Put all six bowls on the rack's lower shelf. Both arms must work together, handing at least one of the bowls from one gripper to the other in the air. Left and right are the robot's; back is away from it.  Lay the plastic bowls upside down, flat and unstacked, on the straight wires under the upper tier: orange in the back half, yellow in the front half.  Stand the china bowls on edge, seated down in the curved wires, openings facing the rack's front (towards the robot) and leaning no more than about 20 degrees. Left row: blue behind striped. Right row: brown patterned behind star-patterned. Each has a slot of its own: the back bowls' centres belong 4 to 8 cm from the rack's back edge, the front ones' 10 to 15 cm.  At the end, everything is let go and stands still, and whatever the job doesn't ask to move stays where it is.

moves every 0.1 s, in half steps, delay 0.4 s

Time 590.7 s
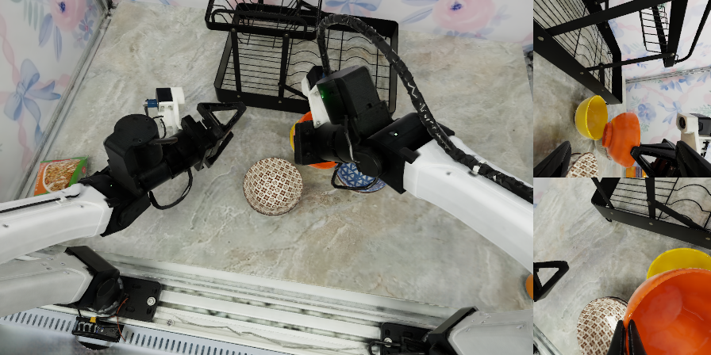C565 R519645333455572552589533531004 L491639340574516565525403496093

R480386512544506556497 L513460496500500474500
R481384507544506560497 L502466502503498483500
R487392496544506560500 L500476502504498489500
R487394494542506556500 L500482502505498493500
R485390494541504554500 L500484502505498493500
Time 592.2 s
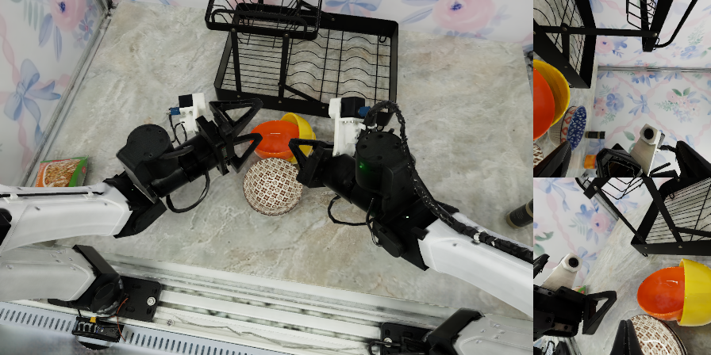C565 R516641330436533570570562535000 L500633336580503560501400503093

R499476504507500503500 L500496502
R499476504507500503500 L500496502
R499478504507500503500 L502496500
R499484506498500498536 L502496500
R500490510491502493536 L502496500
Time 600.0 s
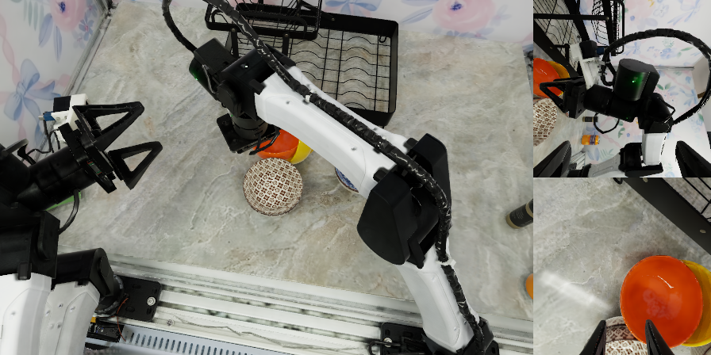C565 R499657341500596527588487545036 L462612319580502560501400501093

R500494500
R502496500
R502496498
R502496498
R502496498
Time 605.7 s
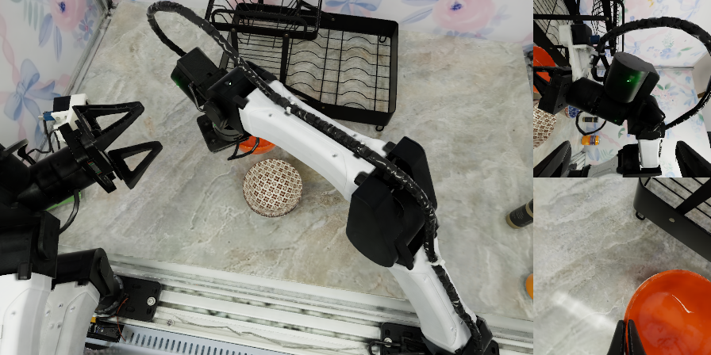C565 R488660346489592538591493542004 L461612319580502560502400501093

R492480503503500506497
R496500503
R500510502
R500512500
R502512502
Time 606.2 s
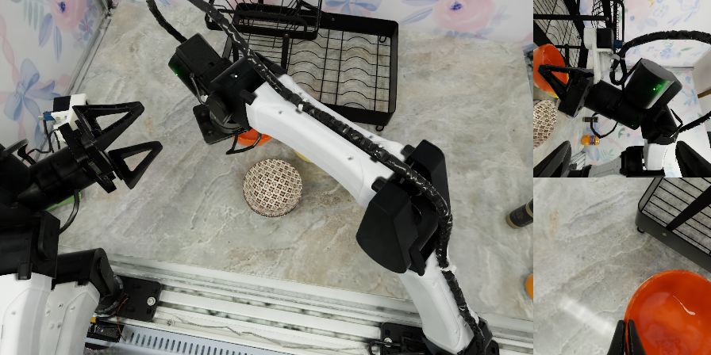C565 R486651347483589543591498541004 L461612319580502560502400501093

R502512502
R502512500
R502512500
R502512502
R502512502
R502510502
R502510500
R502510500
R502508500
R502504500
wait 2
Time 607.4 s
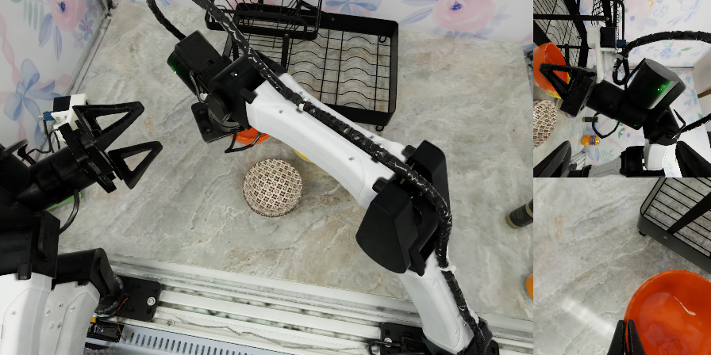C565 R485651347483589542591498541004 L461612319580502560502400501093

hold
R498518498506500497498
R493538497510500496498
R491558497513500494498
R486554498519500495498
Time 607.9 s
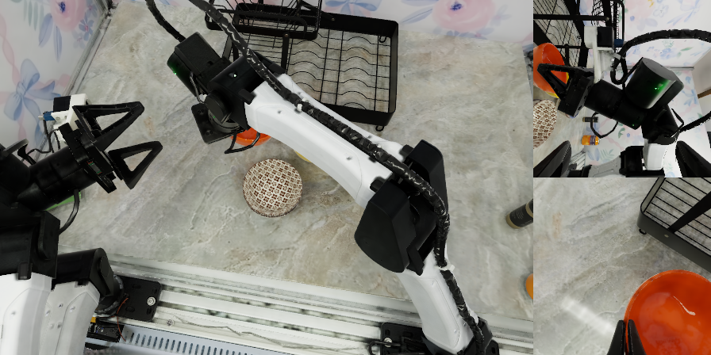C565 R486651347483589542591498541004 L461612319580502560502400501093

R479532506526500500498
R477524510529500503498
R480510513525502504498
R484498515523502504497
R488496512519502505497
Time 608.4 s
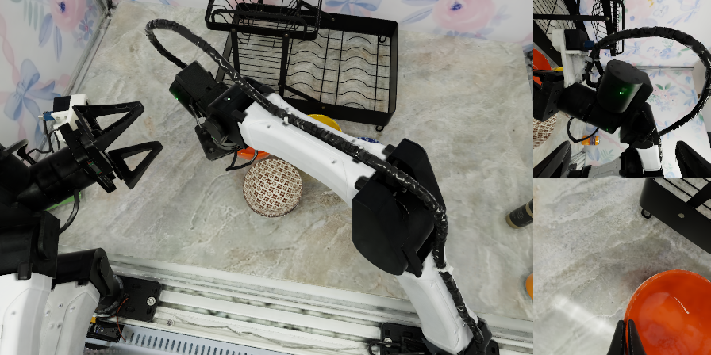C565 R486666344489590543590491542004 L461612319580502560502400501093

R493504507516502501497
R494502503512502502497
R498500498508500501497
R500498498504500501529
R501498496504500501529
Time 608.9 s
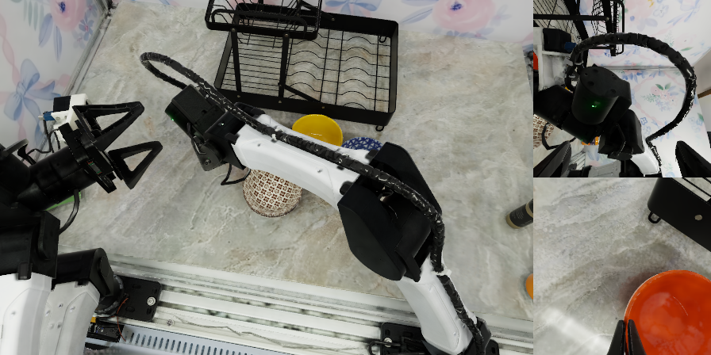C565 R483670346489585552590487541004 L461612319580502560502400501093

R501498494502500502520
R501496496
R498488498
R496484501
R496484499
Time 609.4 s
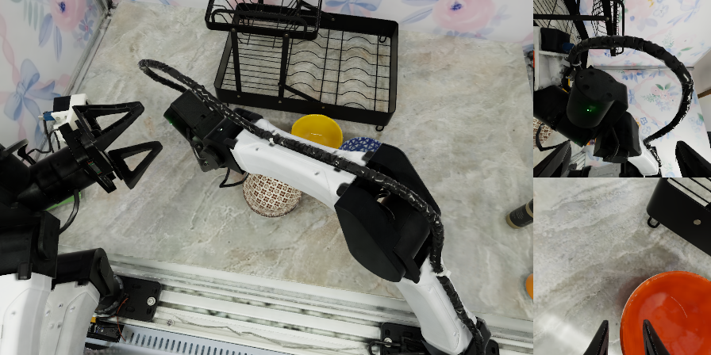C565 R483671346489584553591486540031 L461612319580502560502400501093

R498484498
R500490500502500498500
R503500504501502494500
R505506503501502492500
R505512503500502490500
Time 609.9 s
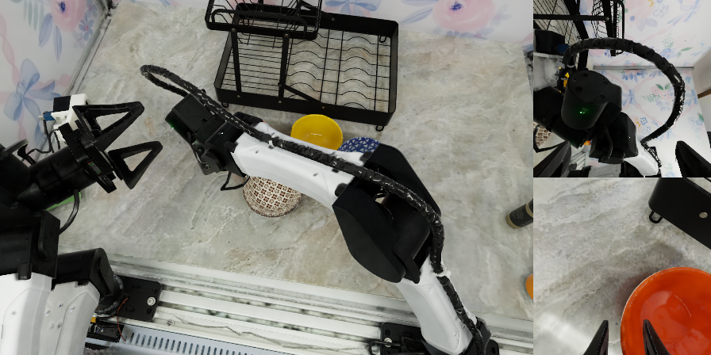C565 R483672345489584553590486541031 L461612319580502560502400501093

R507522503498502486500
R508530501495502485500
R508540501495502483500
R512556498492502479500
R515562495490502479500
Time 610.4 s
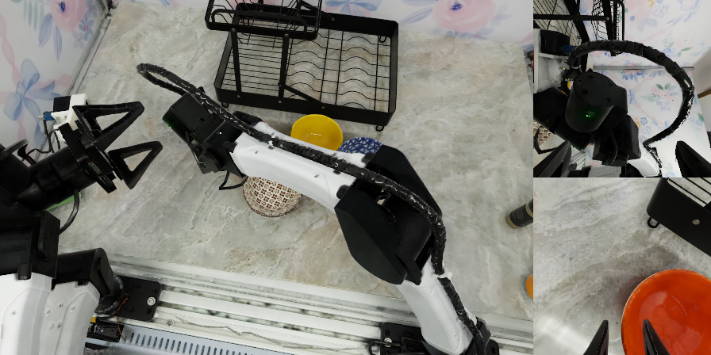C565 R483669346490583556590485540031 L461612319580502560502400501093

R513558496491502481500
R513546496493500485500
R510540498494500489491
R508538499494500489491
R508540499494500489495
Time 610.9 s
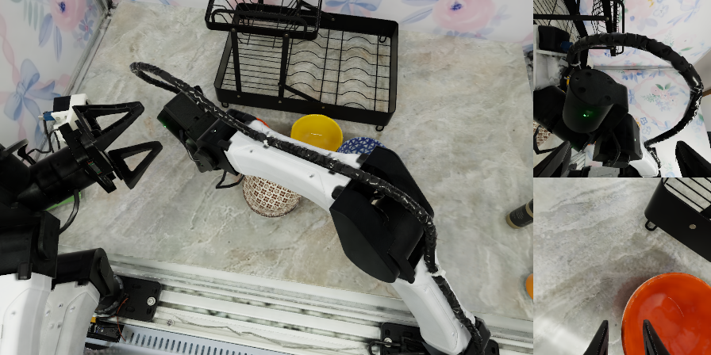C565 R483670346493583556590481539031 L461612319580502560502400501093

R508536497494500489500
R508526497495500493500
R506510497
R500496502500500500477
R498494502502500500477
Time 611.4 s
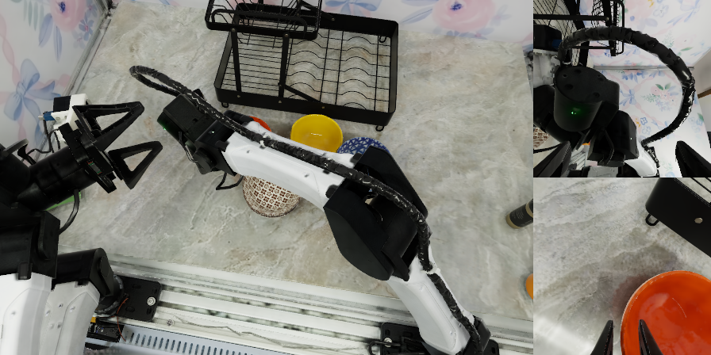C565 R483674346496584554589479539023 L461612319580502560502400501093

R500496502502500500493
R500500500500500500494
R500500500500500500494
R500500500500500500494
hold
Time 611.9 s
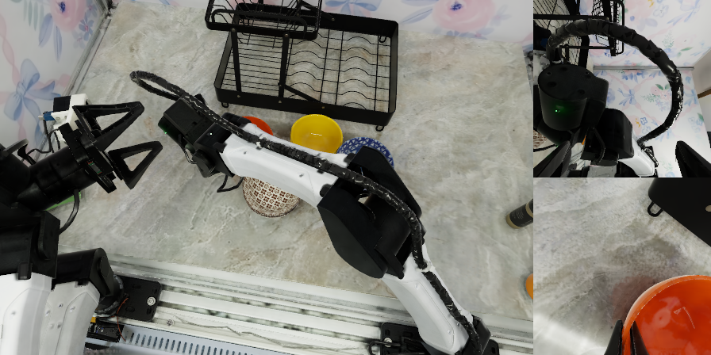C565 R484675346498585553589477539007 L461612319580502560502400501093

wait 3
R498478502
R499456506500500502494
R493430517506498509494
R490416526509496517494
R492418526509494517494
R493398517517492532494
R494374513526490544494
R496364503532490558494
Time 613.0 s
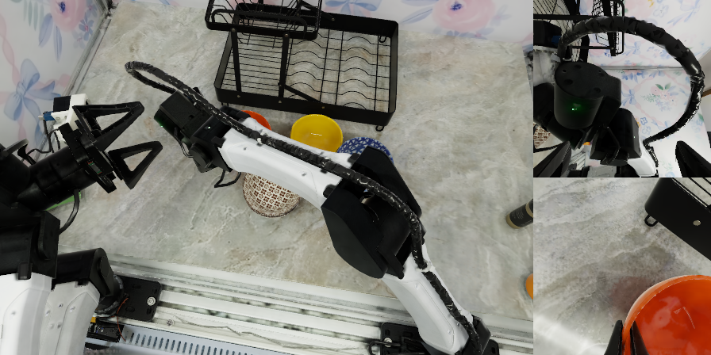C565 R482670347497584554589478540007 L461612319580502560502400501093

R488360502537488565494
R482368501538488569494
R480378499538486569494
R482378499540486568494
R483372497542486570494
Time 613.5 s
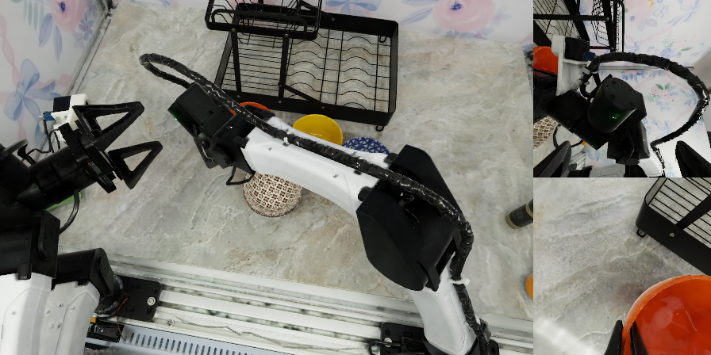C565 R486659346482577561590488542007 L461612319580502560502400501093

R485362494542488572494
R485352494544488572494
R487348492545488574494
R492348489545486574494
R497350484543486574494 L510500512
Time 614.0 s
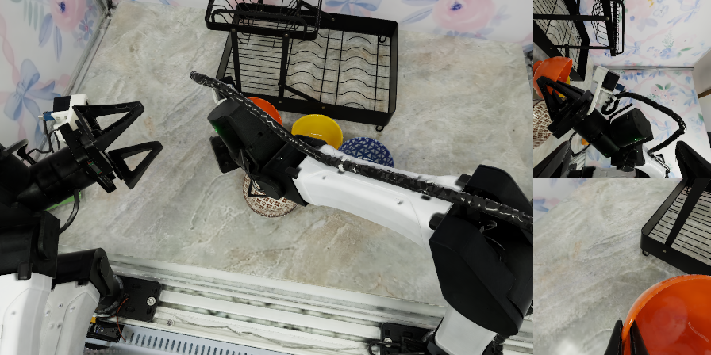C565 R488650342459559569588507546007 L461612319580502560502400501093

R501348480543486576494 L520502525
R502344477545486576494 L534502543500500498500
R506340473545486576494 L536498559504496497500
R510342472545486574494 L537494567508492497500
R513346471544486568494 L533486565512488498500
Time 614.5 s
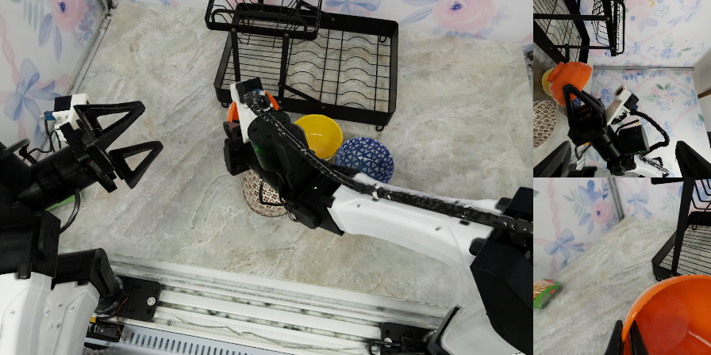C565 R488638339442531575582524552007 L463613320581503558501400502093

R515356471541486562494 L526478559516488497500
R515370471536488555494 L518470550518488497500
R515388471532488545494 L515464540519490495500
R516406473527490538494 L515458530519494495500
R514420473524490533494 L512454524519496495500
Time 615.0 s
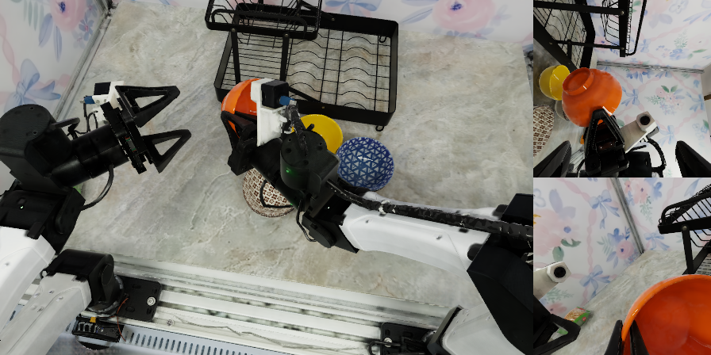C565 R489625337434500576570538560007 L472618331582507556502400509093

R514432475521490529494 L511452518519496495500
R512438476519490527494 L511450516519498495500
R512446478518492523494 L513452516517498495500
R511450478518492521494 L511454516517498495500
R511456480515492520494 L511454514515498495500
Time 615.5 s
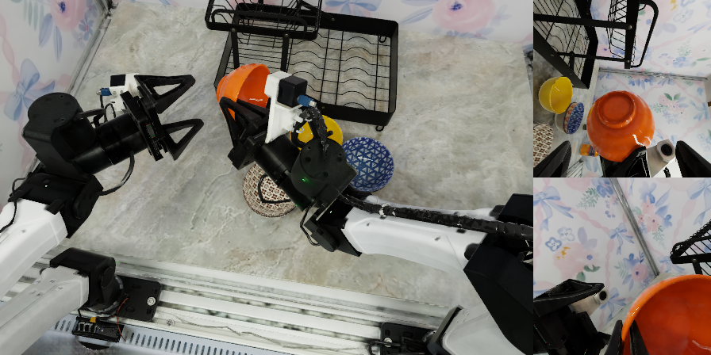C565 R489615335434483573562543566007 L475620337580507559502400509093

R509464482513492516494 L506454509515498495500
R508470485512492514494 L503454506515500495500
R505474483510492511494 L502456502515500495500
R505476483510492511494 L502458502515500495500
R506476485510492511494 L502460502513500496500
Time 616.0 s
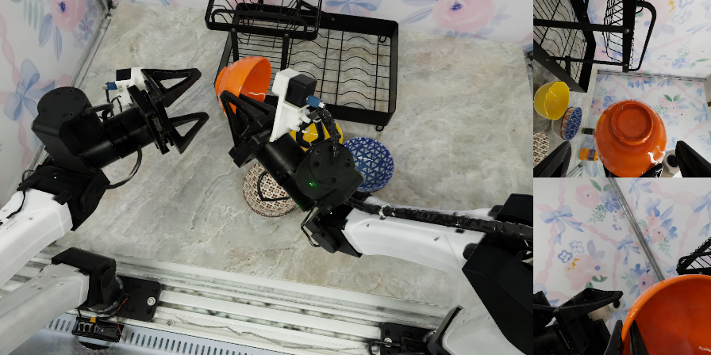C565 R490610334436475572559544568007 L477620340580506560502400508093

R506476487510494509494 L502460502513500496500
R505476491510496509494 L502466500512500496500
R505484493505498505494 L502476500508500497500
R503490495 L502488498
L500494498
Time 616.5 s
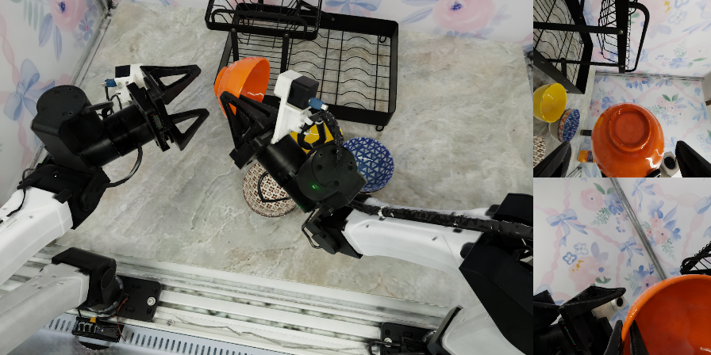C565 R490609333434472570556544570007 L477617340580503560501400505093

hold
hold
hold
hold
hold
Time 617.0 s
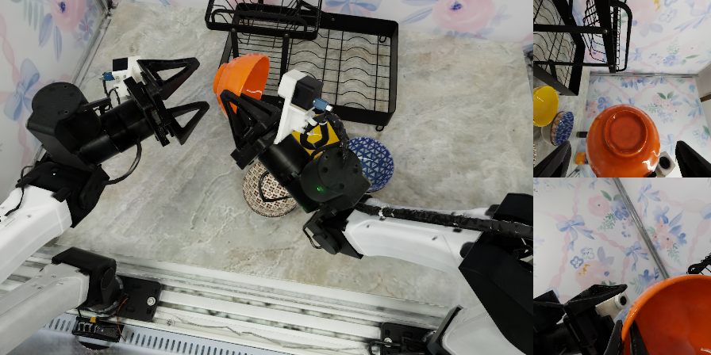C565 R491607332434468568554544572007 L478615340580500560499400501093

hold
L504494513506486501500
L509486527511472502500
L522482523512476502500
L524484520510482500500
L513492518508486501500
L513498520504490501500
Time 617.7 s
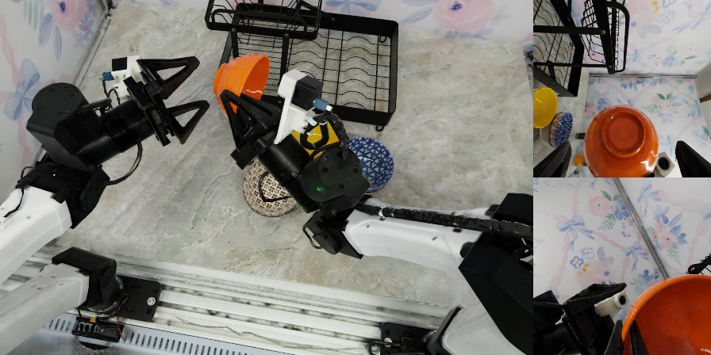C565 R491607332434468568554544572007 L479614340578499562499400500093

L513498520504494501500
L513498518505496503500
L514502512503498504500
L513504506503502504500
L517508503
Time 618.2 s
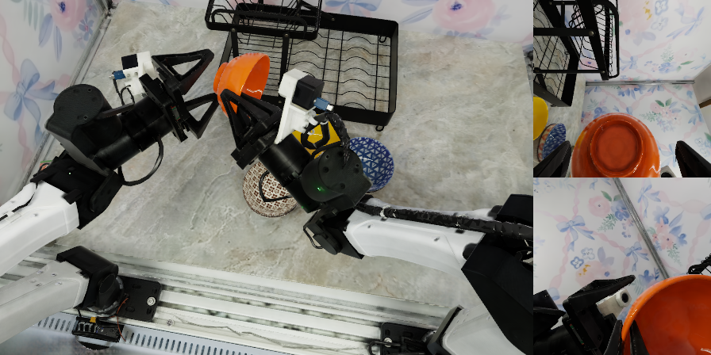C565 R491607332434469568554544572007 L484612343574497567499400498093

L517514503501504504500
L519514503499504506500
L513508504
L507504503501502504479
L502508502501502504479
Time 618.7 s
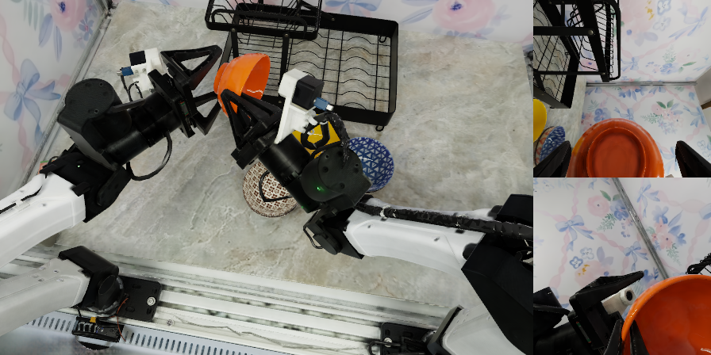C565 R491607332434469569554544572007 L487613344574499567500400499093

L502514502501502504488
L502512502
L502512502
L502510500
L502506498500502502460
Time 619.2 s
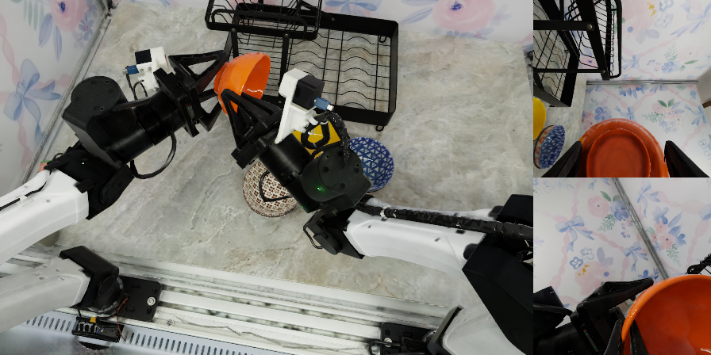C565 R491607332435469569554544572007 L488612344575499566500400498072

L502504498500500502460
R498506500 L503504495500502500460
R498504500 L502504498498502500460
R498504500 L502504498498502500460
R498504500 L502504498500502500460
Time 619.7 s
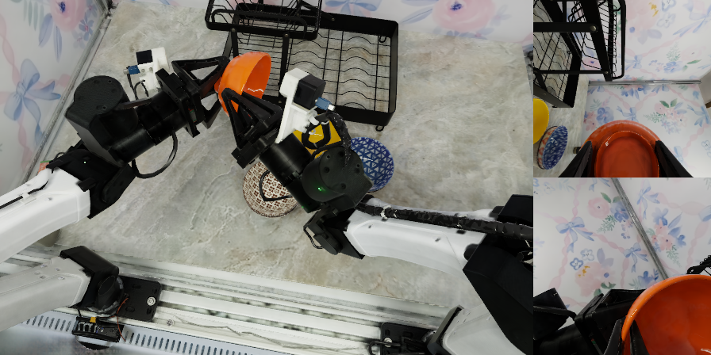C565 R491607332435468569554544572007 L488613345575500567502400498049

R498504500 L502504498
R496504501 L502504498
R498504500 L501504496
R498504500 L501504496
R498504500 L502504498
R498504500 L502504498
L502502498
L502502498
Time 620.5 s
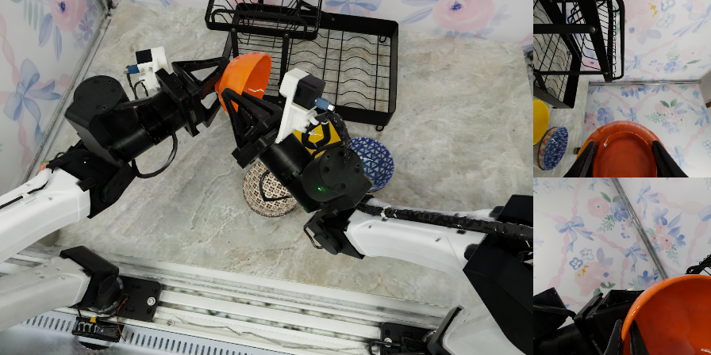C565 R491607332435468569554544572007 L488613345575500567502400498049

L502502498
L502502498
L502502498
L502502498
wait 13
R500500500500500500530
R500500500500500500530
R500498500502500500522
L490500514498488498490
R503498504 L487500518498486498490
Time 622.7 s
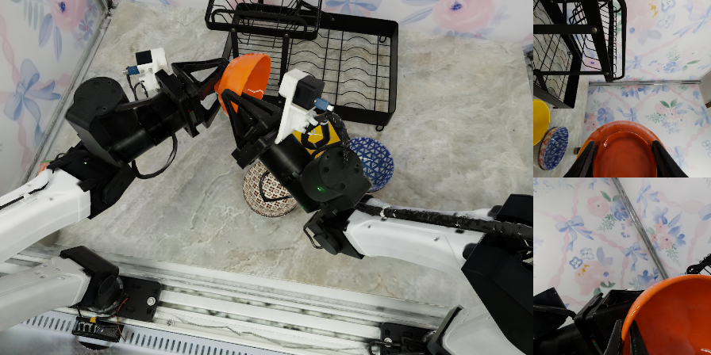C565 R491607332434469569554544572014 L488614344576500565502400498049

R503496504 L487498516498486498490
R520506485 L487498516498488498490
R535512468 L490498512498490498490
R558528458495502495500 L493496507498494498490
R572522458492502491500 L497496505
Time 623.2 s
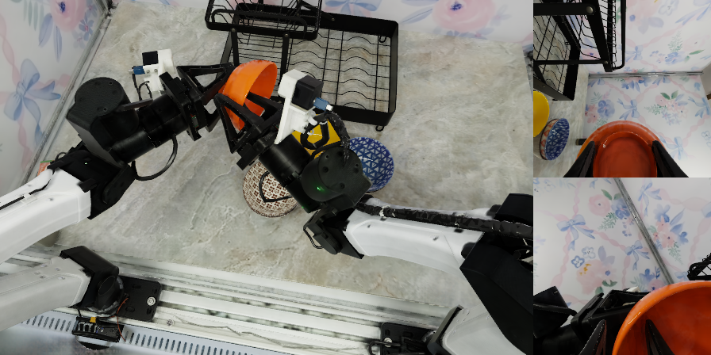C565 R491608332433469568553544572036 L489614343578500562502400497049

R567502465495500495500 L498494500
R557514489483496485500 L484502513509504503490
R546542507471492472500 L470512525516506510490
R539560518462492466500 L454524540525510516490
R531570515458490464500 L450532543532514519490
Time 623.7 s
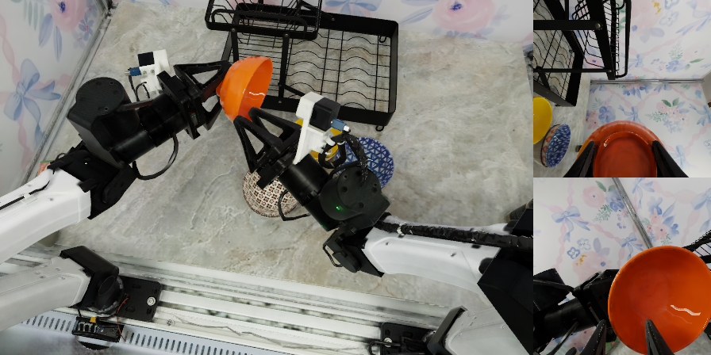C565 R501613326434473570556544570036 L488615344575501566502400499049

R518572511460488466500 L459530531536520520490
R514564510460488468500 L462526527540524522490
R518550511465488471500 L462520525544526523490
R522540509467490473500 L458518527544524523490
R524538508469490473500 L459514531547524525490
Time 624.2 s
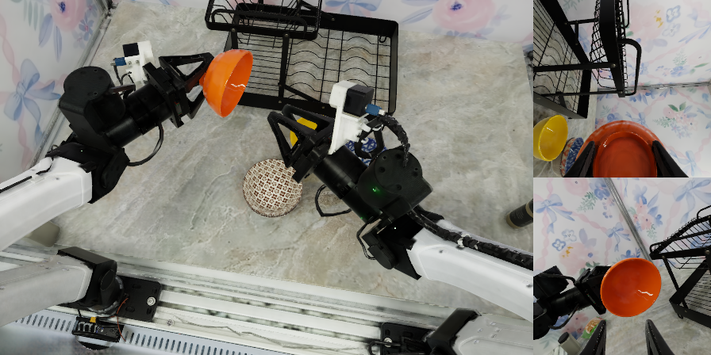C565 R510619330430495572562546564036 L478621355574503567510401494049

R523540506469488471500 L460504537551526524490
R525538506469488471500 L460502539553524524490
R527540506469488471500 L463508543551524526490
R527548504466488469500 L469514548549524528490
R525556502466488469500 L473514547547522527490
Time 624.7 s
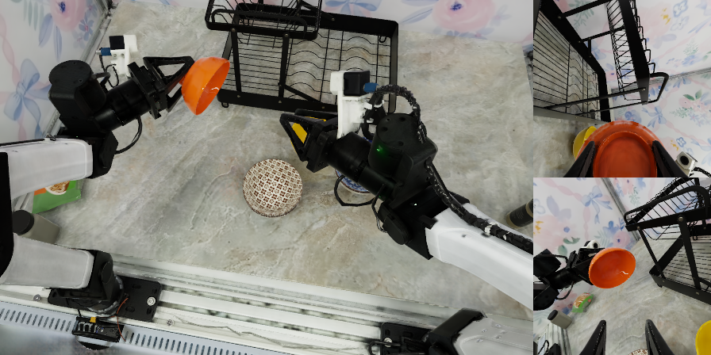C565 R516627335430520568568548556036 L467630364579503561521405477049

R525560502464488469500 L485516555545520525490
R526558500463488470500 L494520562543518525490
R528552499465488471500 L499520565540516524490
R530550497465488471500 L506518570538514524490
R529552493465488471500 L514520571534514523490
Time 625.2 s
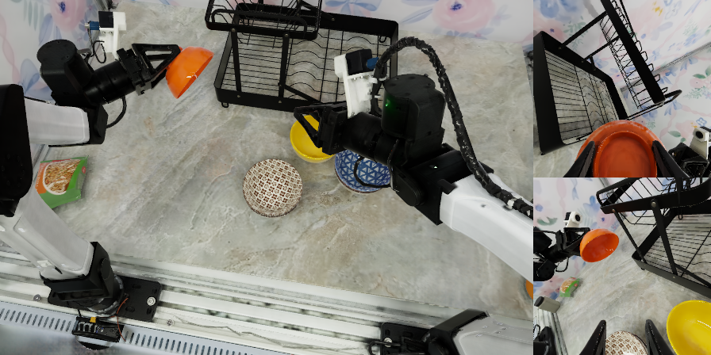C565 R522632340432541561573545551036 L459634377584500554530417454049

R529552493465488471500 L521520576530514523490
R531550491463488472500 L527522577528514524490
R533548490463490472500 L533524574526514524490
R533546490463490472500 L535528573526514522490
R525538480470492479500 L524530547515510516490
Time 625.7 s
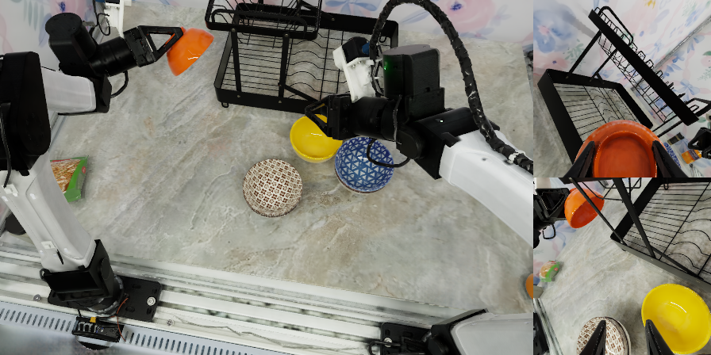C565 R528639345439561551579541545036 L459635394587499549537436433049

R527540479470492479500 L524532549515510516490
R534542482467492475500 L525528555517510517490
R537540494465492471500 L531522576524512520490
R532534487472494476500 L525524551515510516490
R533538476470494477500 L524530549513510516490
